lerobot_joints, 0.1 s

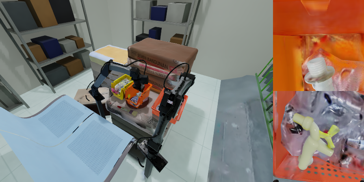R joints 11 110 113 -92 -10 -107, 345 -305 189, -2 17 -98, 89 46 6, 81. L joints -56 128 119 -74 -20 -65, 304 46 108, 35 10 -93, 18 -98 -4, 54. Camera -290 -566 841, 50 56 -66, 74 -67 0
{"right_j1.pos": 11.0, "right_j2.pos": 110.4, "right_j3.pos": 113.1, "right_j4.pos": -91.9, "right_j5.pos": -10.0, "right_j6.pos": -106.9, "right_grip.pos": 87, "left_j1.pos": -56.4, "left_j2.pos": 127.9, "left_j3.pos": 118.8, "left_j4.pos": -73.8, "left_j5.pos": -20.3, "left_j6.pos": -65.0, "left_grip.pos": 58}

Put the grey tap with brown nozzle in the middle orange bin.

{"right_j1.pos": 11.0, "right_j2.pos": 110.4, "right_j3.pos": 113.1, "right_j4.pos": -91.9, "right_j5.pos": -10.0, "right_j6.pos": -106.9, "right_grip.pos": 88, "left_j1.pos": -56.3, "left_j2.pos": 126.9, "left_j3.pos": 121.6, "left_j4.pos": -76.7, "left_j5.pos": -20.5, "left_j6.pos": -64.8, "left_grip.pos": 59}
